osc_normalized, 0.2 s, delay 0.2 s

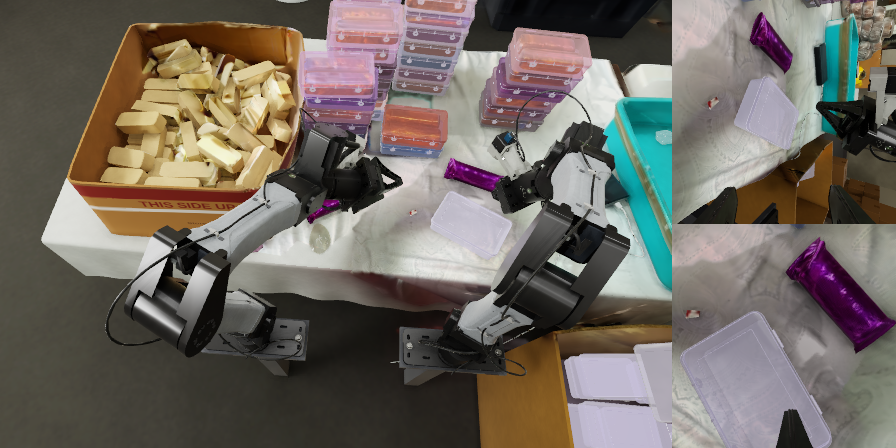R 305 -282 118, 37 27 -89, 51 -86 -5, 0. L 270 -46 171, 31 -81 -49, 4 -50 86, 56. Camera -164 32 839, 46 2 -89, 7 -100 1

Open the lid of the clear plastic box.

[0.003, -0.003, -0.077, 0.008, -0.038, 0.053, 1.00, -0.040, -0.159, -0.139, -0.065, 0.000, 0.041, -0.09]
